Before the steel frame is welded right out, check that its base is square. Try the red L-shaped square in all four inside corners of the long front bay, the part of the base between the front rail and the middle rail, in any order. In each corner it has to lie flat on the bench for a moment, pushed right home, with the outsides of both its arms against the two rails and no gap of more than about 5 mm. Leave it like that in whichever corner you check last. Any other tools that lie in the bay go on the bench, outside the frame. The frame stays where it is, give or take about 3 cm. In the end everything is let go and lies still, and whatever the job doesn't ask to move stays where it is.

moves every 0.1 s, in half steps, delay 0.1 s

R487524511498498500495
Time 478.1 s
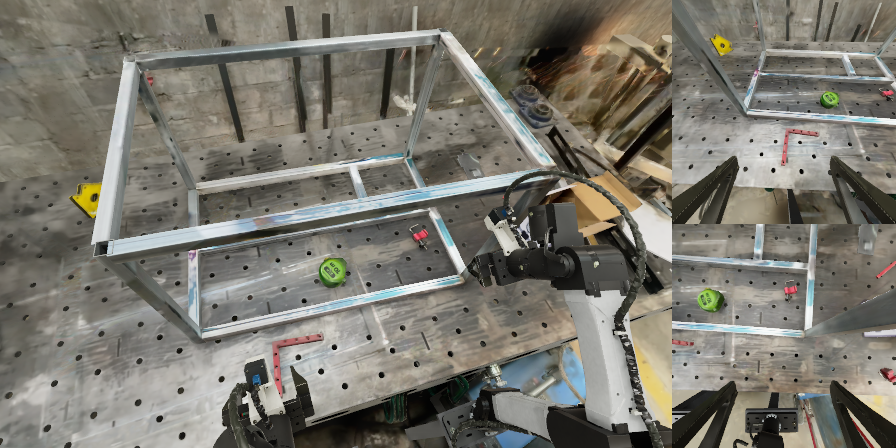C557 R589667334486588546595500530093 L474668276474556579595500531093

R476546523498496500495
R460578544496494499490
R453592562498494500493
R454594583502494499489
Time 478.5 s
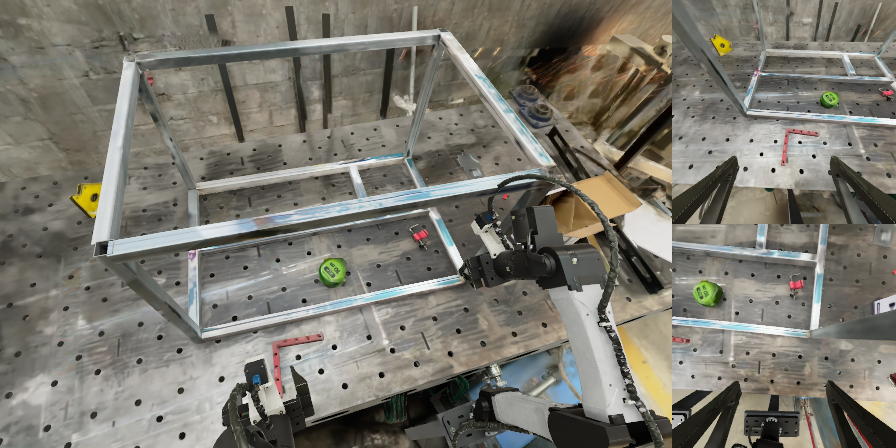C557 R585676336485590541594501534084 L474668276474556579595500531093

R457594596504494499492
R463586606506496500493
R468582611506496500500
R475578617506494500500
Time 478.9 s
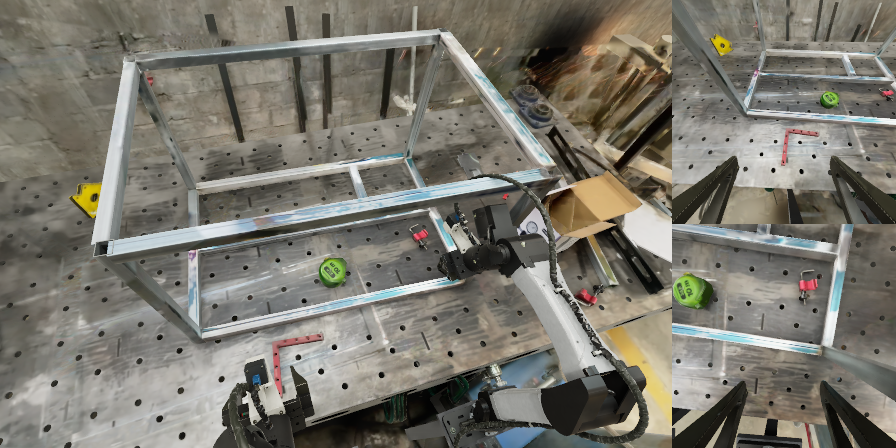C557 R578695350484592536593502538072 L474668276474556579595500531093

R478578620506494500500
R485572626506492500500
R493558634508492500500
R497548642510490502500
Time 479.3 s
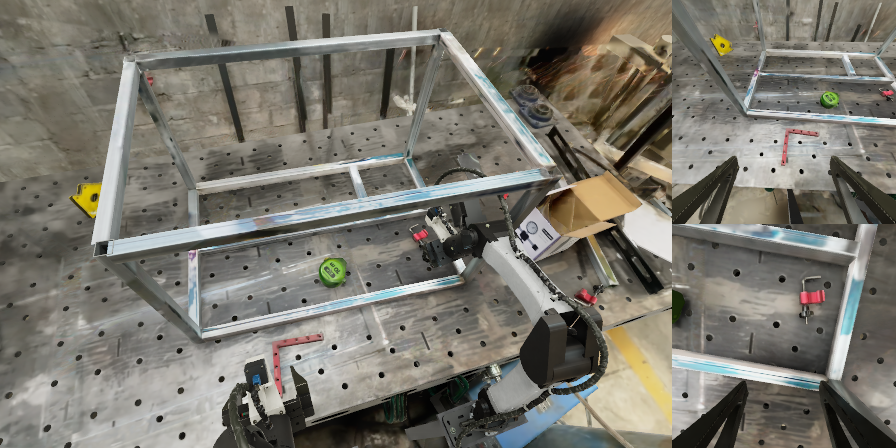C557 R576710365485593533592501540072 L474668276474556579595500531093

R502548641510490502500
R499548626505490503500
R497548609503490503500
R497534578501490502500
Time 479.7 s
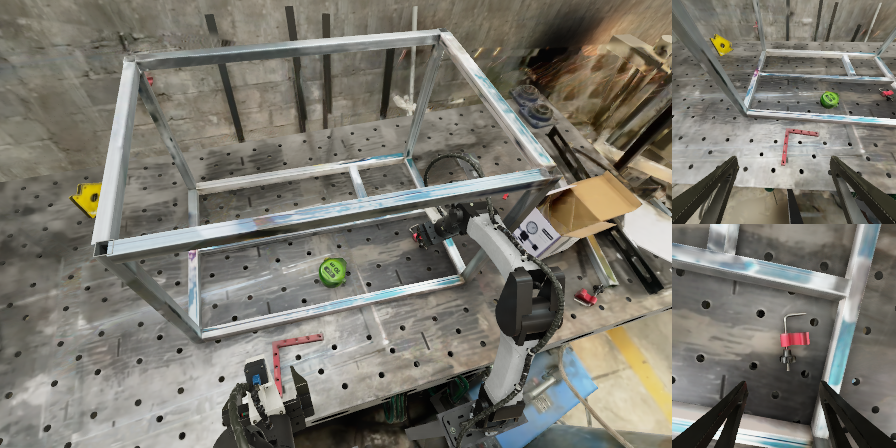C557 R577719386484592535591500542072 L474668276474556579595500531093

R496524555500492502500
R498512526500494502500
R496506509497496503500
R497506497495496503500
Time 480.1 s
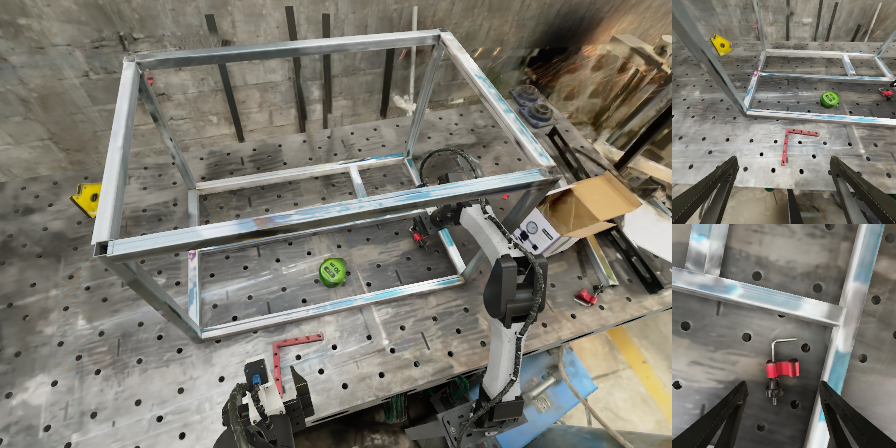C557 R577723396484592536590499544072 L474668276474556579595500531093

R497506497495496503500
R499506498
R496506499
R499506498
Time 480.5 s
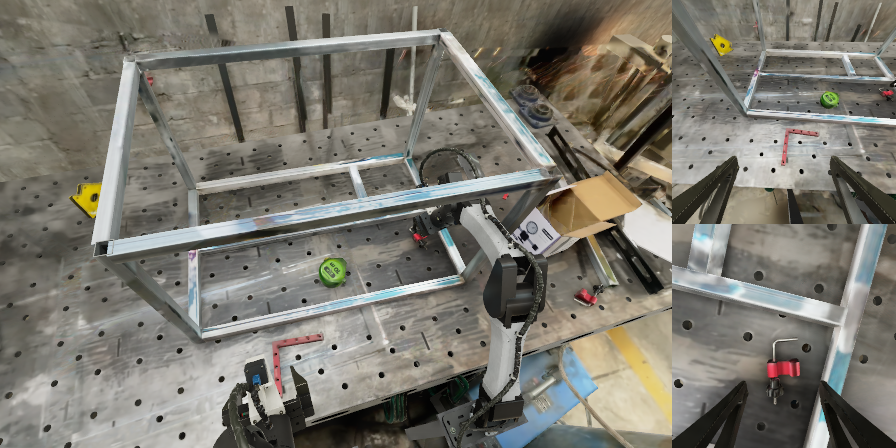C557 R576723396483592536589499545072 L474668276474556579595500531093

R499506498
R499504498
hold
hold
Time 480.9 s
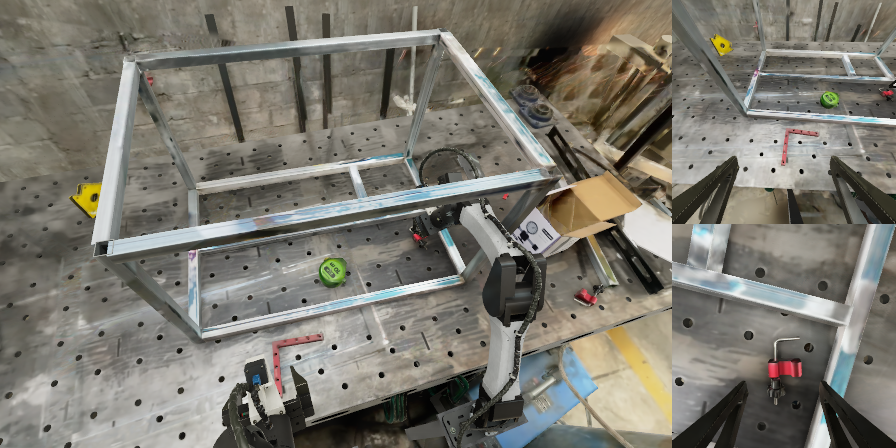C557 R576724395482592534589501546072 L474668276474556579595500531093

hold
R501514502502498500500
R501532504502494500500
R501546504500494500500
R502558500
R500556498
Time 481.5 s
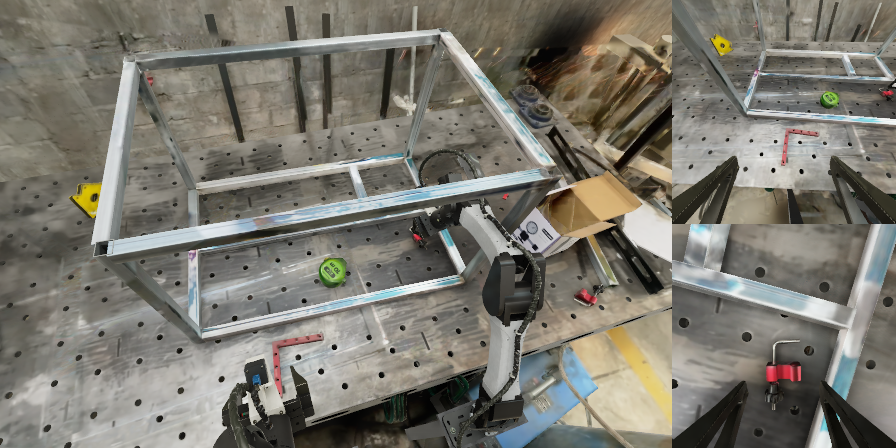C557 R576727396481592534588501548072 L474668276474556579595500531093

R500538500
R500526502
R499522504
R500528500
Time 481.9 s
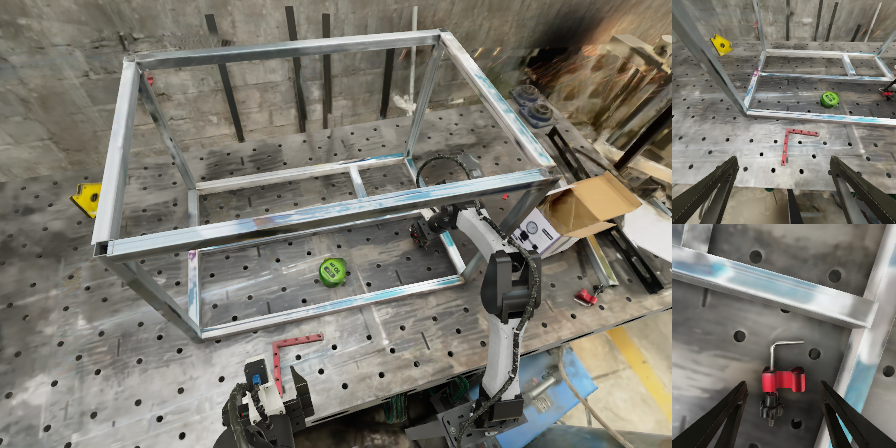C557 R576732396481592533588501548072 L474668276474556579595500531093

R500530498
R500532498
R500532498
R500528498
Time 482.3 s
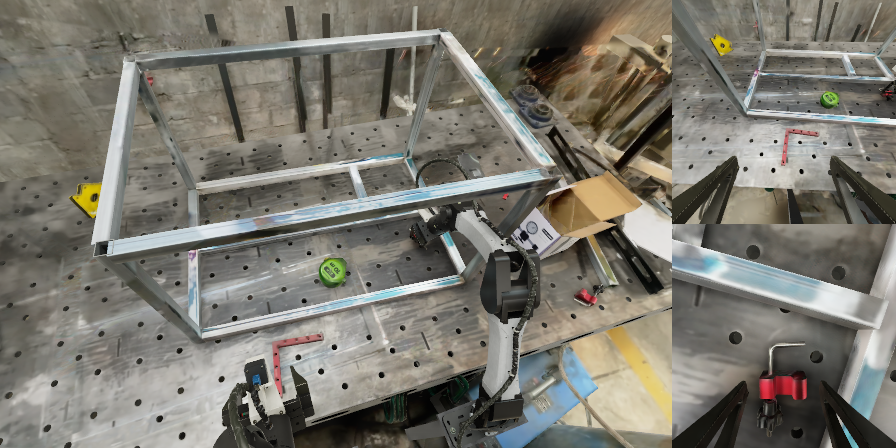C557 R576734396481592533588501548072 L474668276474556579595500531093

R501522496
R501516496
R501514496
R501512496
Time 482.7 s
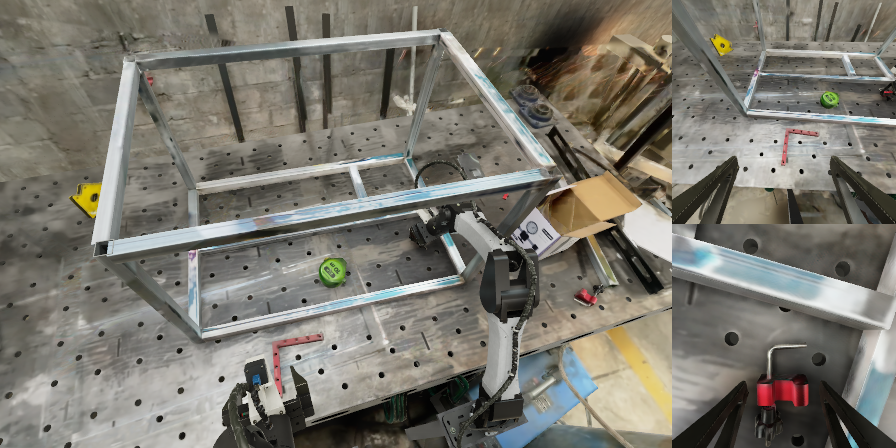C557 R576736396481592533587501548072 L474668276474556579595500531093

R501512496
R501510496
R500506498
hold
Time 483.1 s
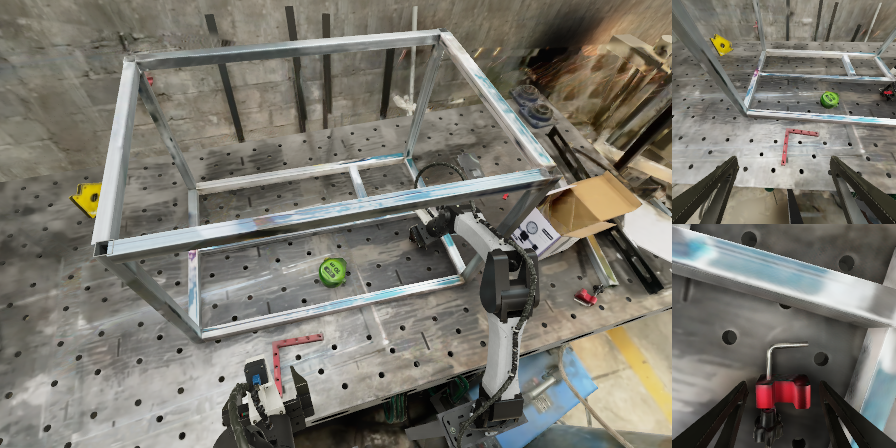C557 R577737396481592533588501548072 L474668276474556579595500531093

hold
hold
hold
R500500498500500500494
R500500498500500500494
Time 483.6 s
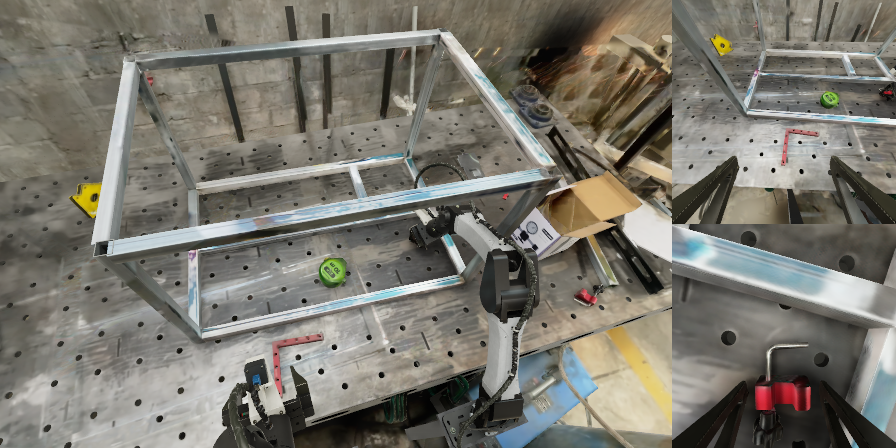C557 R577738396481592533588501548071 L474668276474556579595500531093

R500500500500500500489
R500496502502500500489
R500496502502500500489
R500496502502500500489
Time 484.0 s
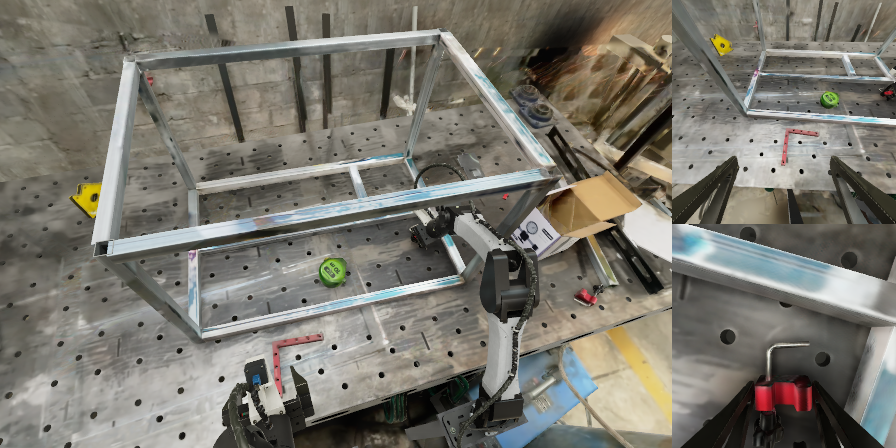C557 R577738396481592533588501548056 L474668276474556579595500531093

R500496500500500500489
R500496500500500500489
R500496500500500500489
R500496500500500500494
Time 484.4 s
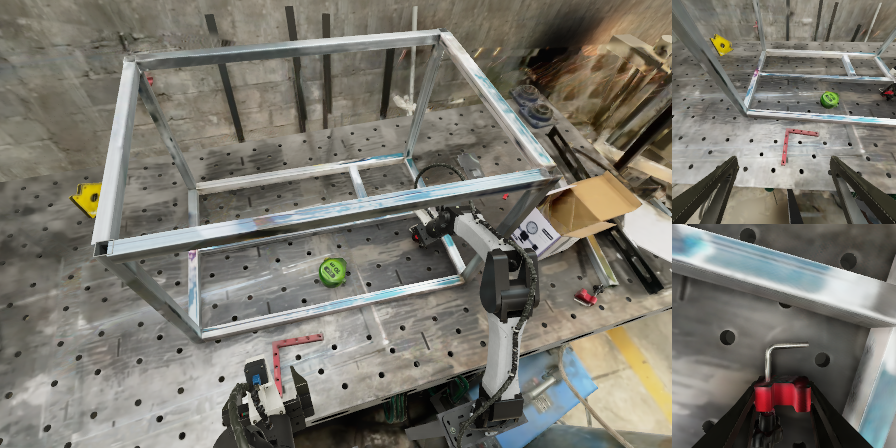C557 R577738396480592533588501548048 L474668276474556579595500531093

R500496500500500500494
R500474500500500500494
R500454500500500500504
R500420500
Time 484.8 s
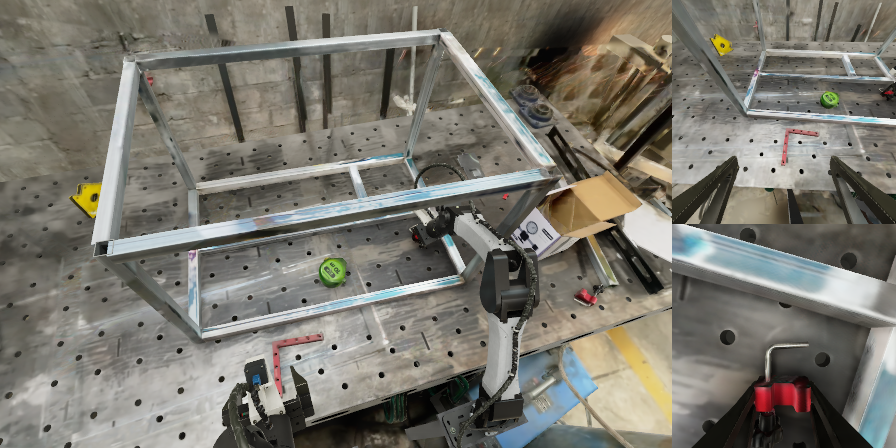C557 R577738395481593532588501548048 L474668276474556579595500531093

R499386506
R498370500508500500500
R498370483508500500500
R494400433
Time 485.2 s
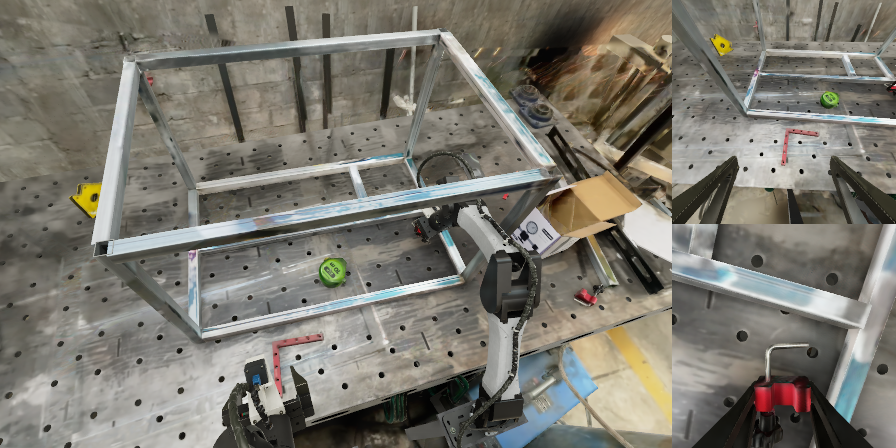C557 R577728396481593531588502548048 L474668276474556579595500531093

R491422397
R492444370506500500500
R487458373510500501500
R493466389514502501500
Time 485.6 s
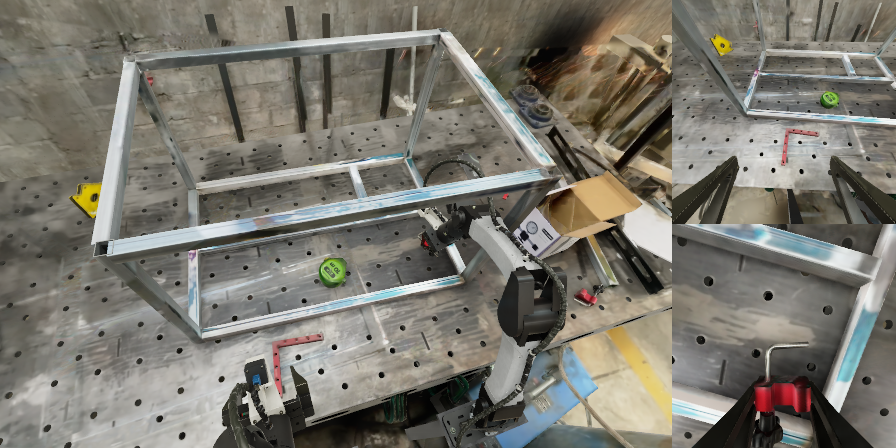C557 R577721376481594527587504549048 L474668276474556579595500531093

R504474396516504500500
R519482400516504500500
R529490402518504501500
R542500406516502500500
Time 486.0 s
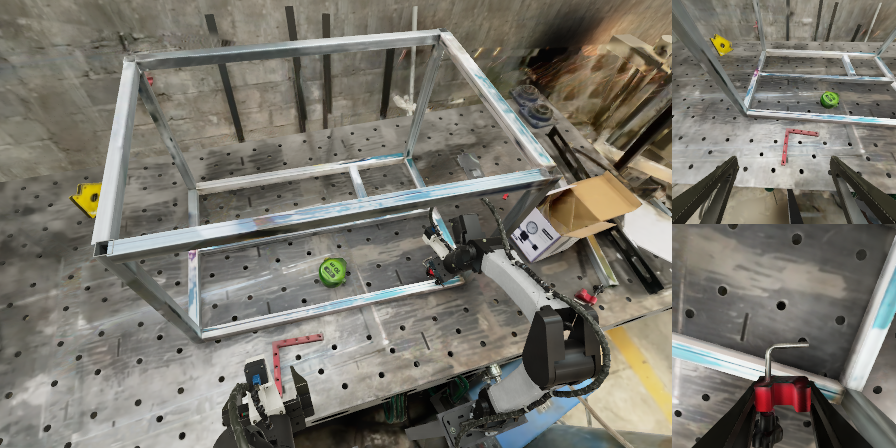C557 R578722353480594527587504549048 L474668276474556579595500531093

R554506408516502500500
R555508421515500500500
R547506429514498501500
R528500453512494501500
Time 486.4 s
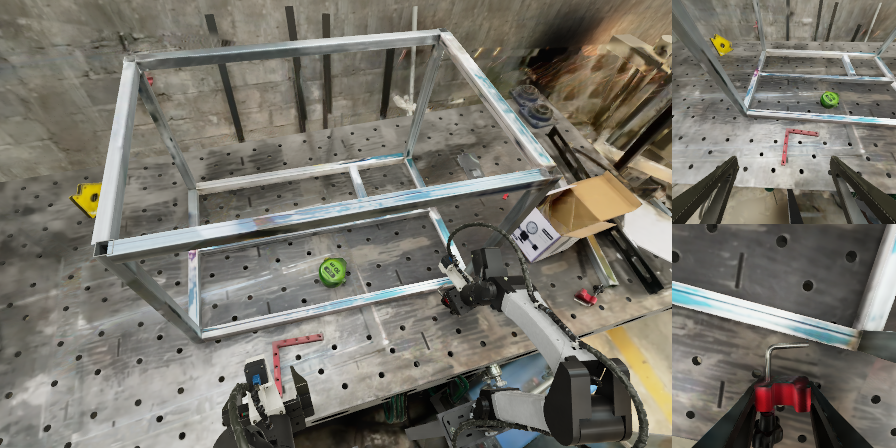C557 R588725335482594529589503546048 L474668276474556579595500531093

R518498469512494503500
R505494489510494502500
R499492498508494502500
R497488505508496502500
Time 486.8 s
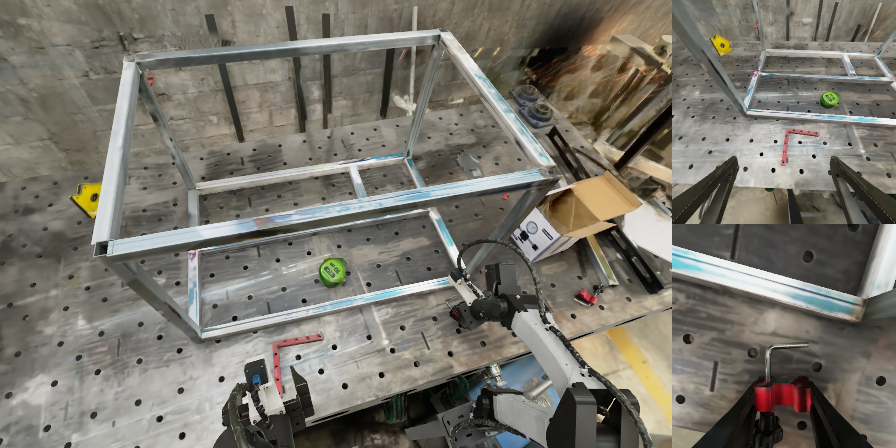C557 R591727328481593531588502547048 L474668276474556579595500531093

R496488507508496502500
R496488507508498502500
R496488507508498502500
R496490507506498501500
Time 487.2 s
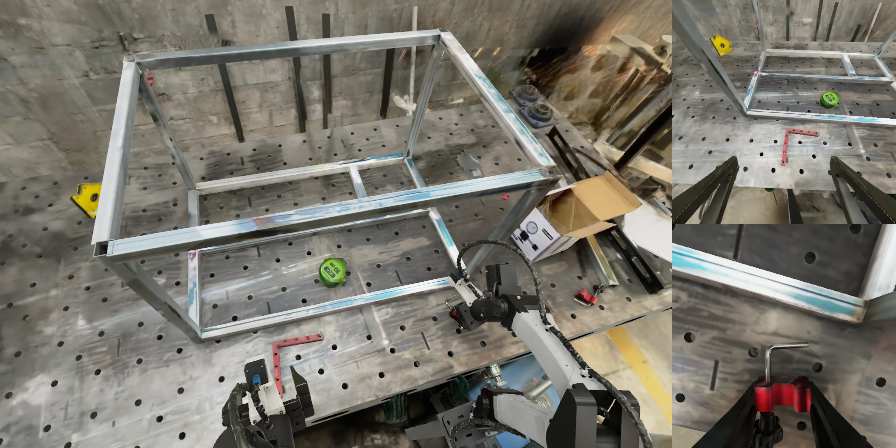C557 R591727328481593531588502548048 L474668276474556579595500531093

R499494506
R499498504
R499498504
hold
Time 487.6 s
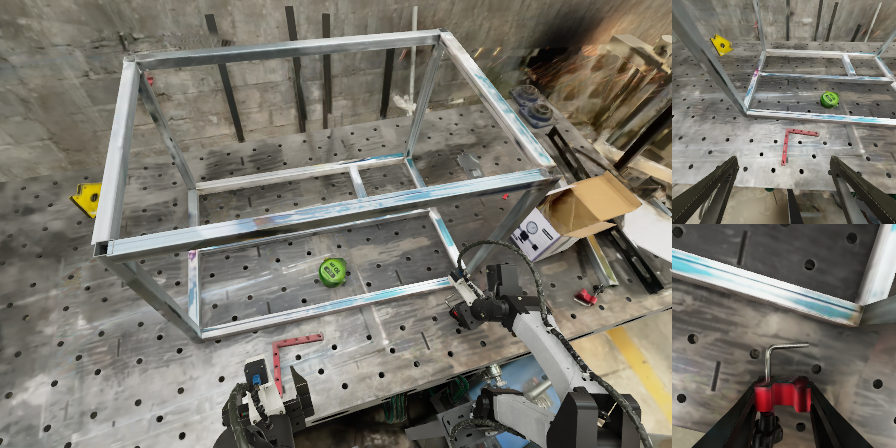C557 R591726329480592533587501549048 L474668276474556579595500531093

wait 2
R500518502
R500534500
R500548500
R500548498
R500538502
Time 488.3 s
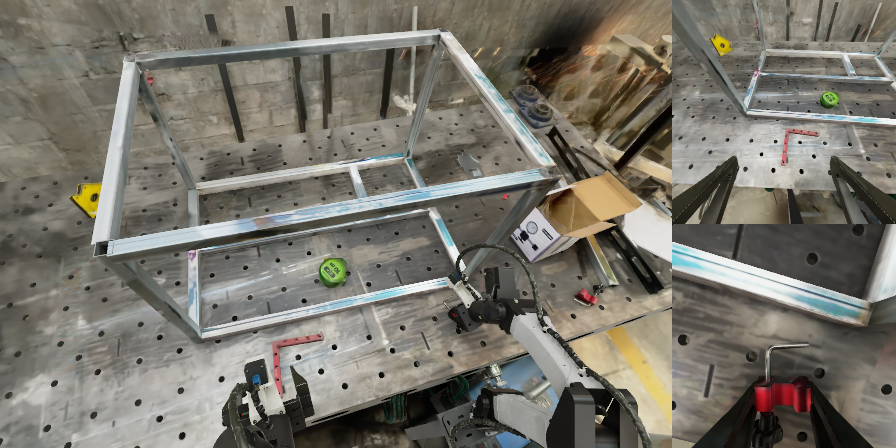C557 R591730329480592533587502549048 L474668276474556579595500531093

R500528506
R501520504
R500520502
R500520500
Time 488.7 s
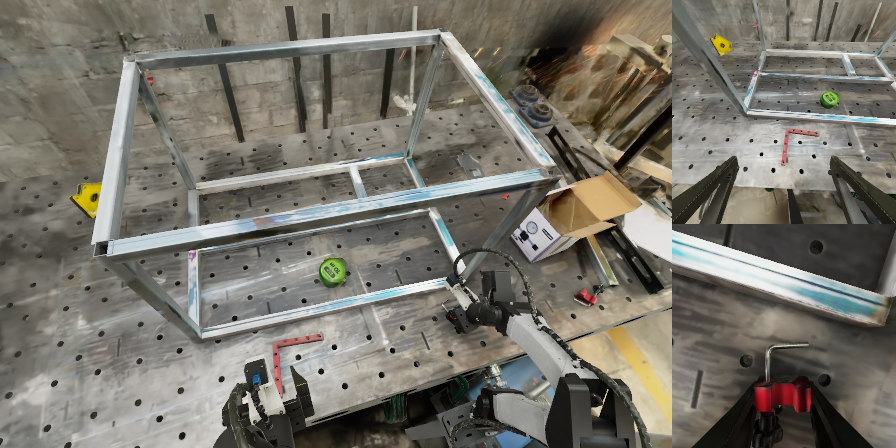C557 R591734329480592534587501549048 L474668276474556579595500531093

R500524498
R501528496
R501524496
R500516498
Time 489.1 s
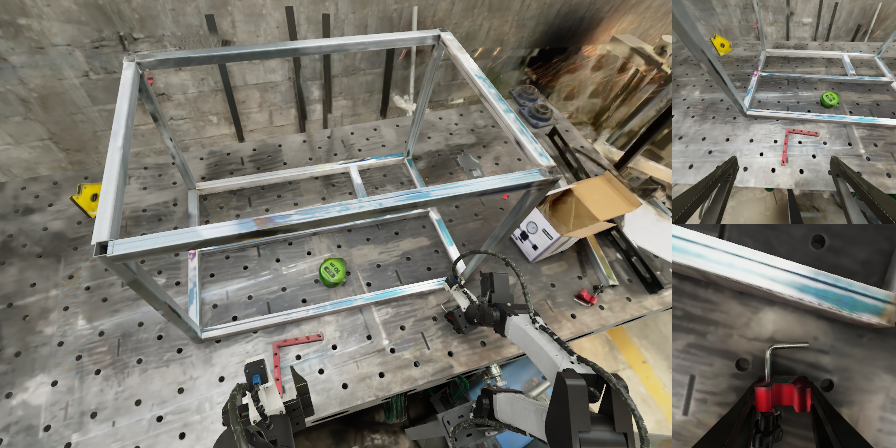C557 R591736329480592534587501549048 L474668276474556579595500531093

R500510498
R500508498
R499508496
R500510494
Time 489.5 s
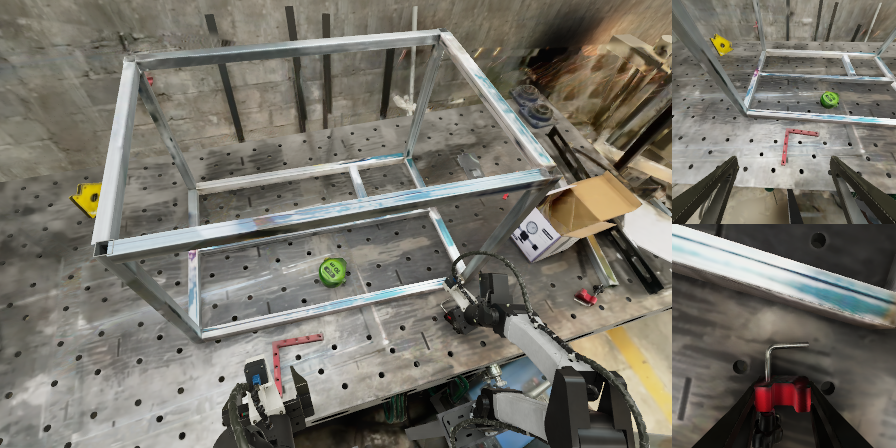C557 R591737330480592535587501549048 L474668276474556579595500531093

R500508494
R500508494
R500504498
hold
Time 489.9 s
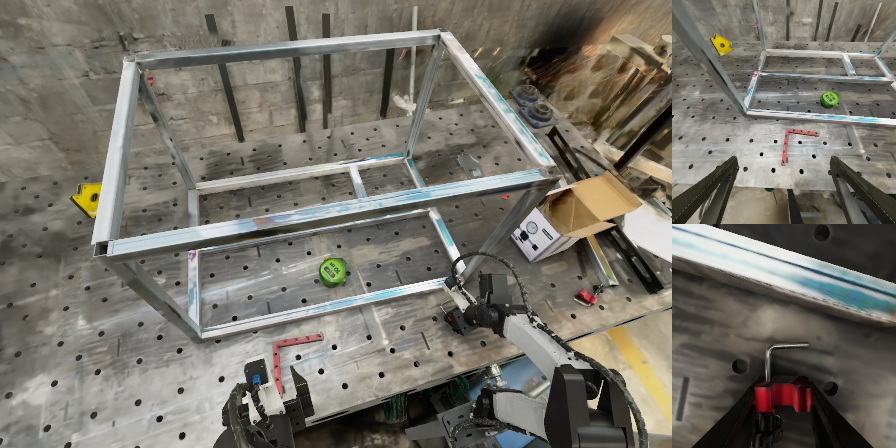C557 R591738329480592534587501549048 L474668276474556579595500531093

hold
hold
hold
R500498500502502500526 L509514523496504499500
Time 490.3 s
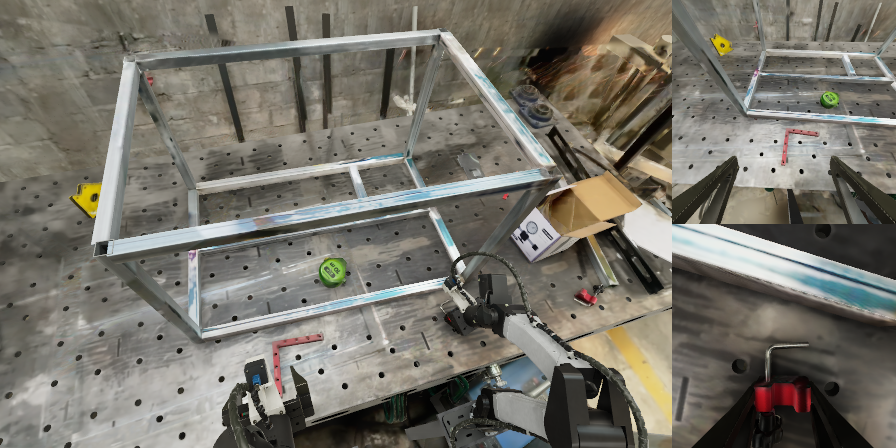C557 R591738329480592533587501549048 L474668276474556579595500531093

R500498500502502500526 L517530548492508500500
R500500498500500500516 L527550583486510499500
R501500496 L514558600481502501500
R500480494 L502560614481494503500
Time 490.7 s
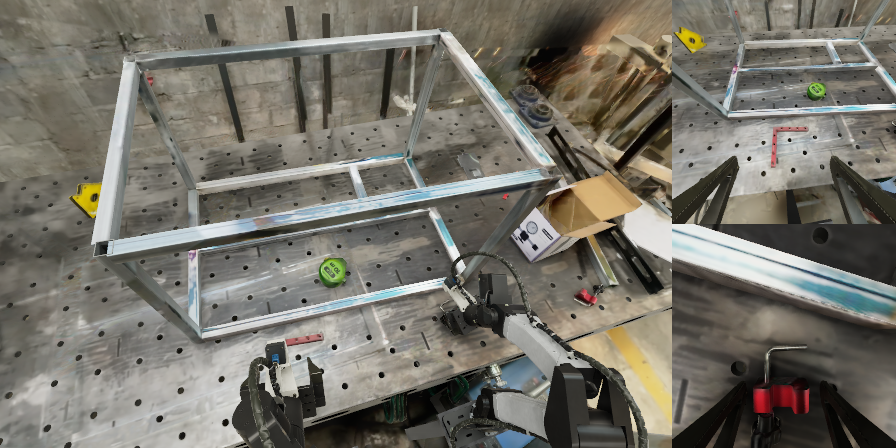C557 R591738330480592534587501549073 L482675284488563577599500515093

R501458494 L496560621484490504500
R499424496498502500500 L498556621488492507500
R498398501 L508550624490496506500
R480388491498514500500 L516548626493502504500
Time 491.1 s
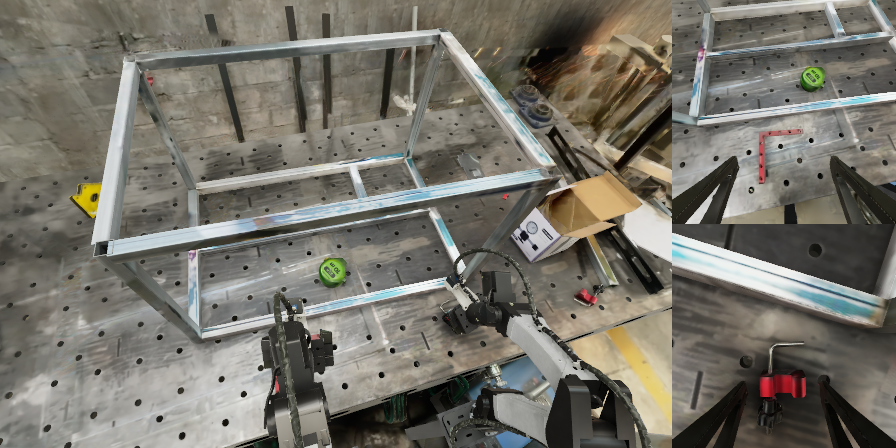C557 R591731330480591536587500549073 L486689303493576565599501510093

R461392474494526500500 L523544630493506504500
R447410458490538499500 L526532634497510503500
R449422458488550499500 L529528639498512501500
R468444465488552497500 L531532638496512501500
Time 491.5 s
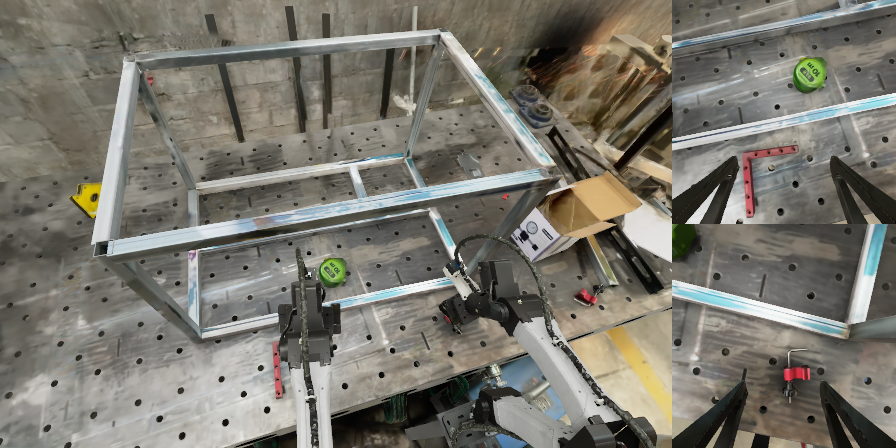C557 R582713329480589540590501544073 L492703321497584554600502503093

R485458476491550496500 L534540634492514500500
R508476485493540494500 L539546632490516499500
R516486494498528493500 L540550628488518499500
R518490501500518494500 L538546613488518499500
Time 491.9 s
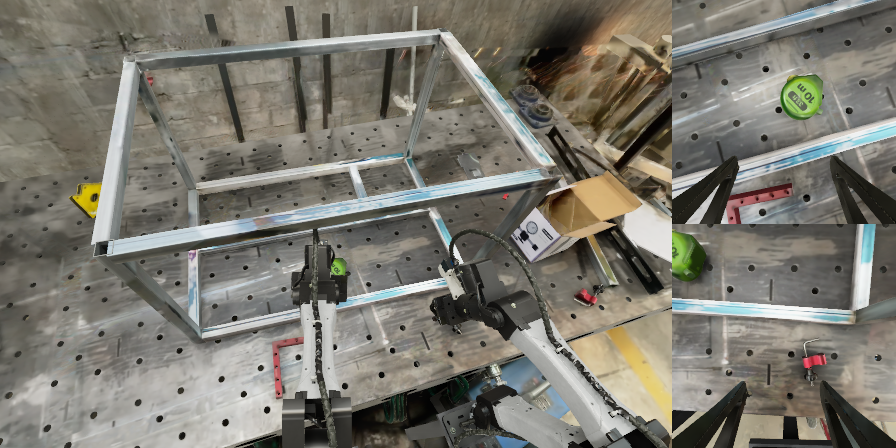C557 R576707325485591539596503528073 L497713343500588547600502496093

R514490501502512492500 L538544594486518499500
R511490505501508494500 L532534562486516499500
R509488504503506495500 L525526539486514499500
R507490506503504495500 L517516513488510499500
